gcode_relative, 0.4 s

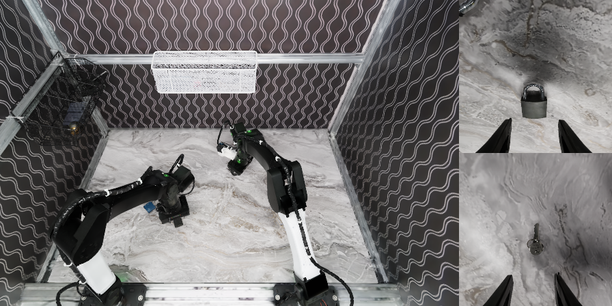R 474 -94 40, 13 19 -97, 82 -57 0, 43. L 253 133 46, -1 1 -100, 35 -94 -1, 51. Camera -121 -66 892, 63 0 -78, 0 -100 0

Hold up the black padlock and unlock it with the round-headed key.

T1 G91 G1 X-0.5 Y-0.2 Z0.5 A0.0 B-0.2 C0.0 S44.5
T2 G91 G1 X-0.2 Y0.2 Z0.2 A0.0 B0.0 C0.0 S50.9
